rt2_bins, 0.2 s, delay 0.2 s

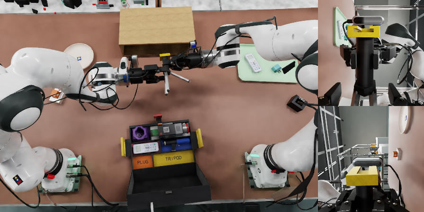R 433 -19 247, -13 99 0, 0 0 -100, 27. L 383 -24 245, 7 -100 -1, 0 -1 100, 79. Camera -57 17 1048, 33 0 -94, -2 -100 0

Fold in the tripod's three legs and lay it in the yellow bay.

0 128 128 128 128 128 128 255 125 127 128 128 128 128 31
